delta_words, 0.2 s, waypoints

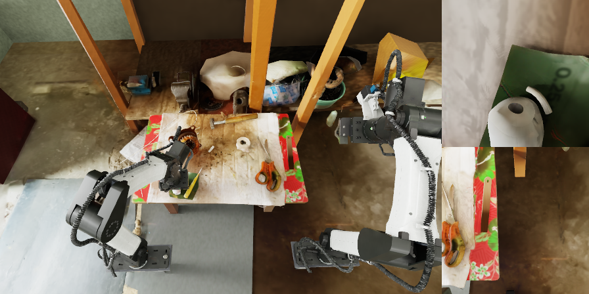R 371 594 399, -1 87 50, 100 1 0, 94. L -183 893 364, -2 99 13, 100 1 8, 54. Camera 916, -1 86 51, 100 2 0

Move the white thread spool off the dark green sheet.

L right 0 tipright 1 close 1
